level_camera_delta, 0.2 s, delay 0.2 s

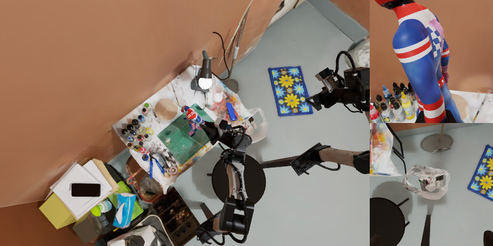R 571 870 346, -26 88 39, 85 1 53, 94. L 80 913 224, -85 -2 52, 51 15 84, 16. Camera 1185, 0 97 24, 100 0 0

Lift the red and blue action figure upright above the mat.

R500500500 L504527503491503502484
